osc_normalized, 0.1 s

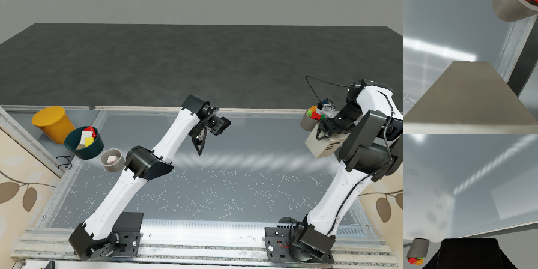R -458 54 87, -36 34 -87, -68 -73 -1, 50. L -389 497 133, -13 -2 -99, -26 97 1, 68. Camera 119 3 715, -65 -2 -76, -3 100 0

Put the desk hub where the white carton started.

[-0.050, -0.079, -0.009, -0.001, -0.008, 0.049, 0.29, 0.000, -0.002, -0.037, -0.004, -0.004, -0.015, -0.11]
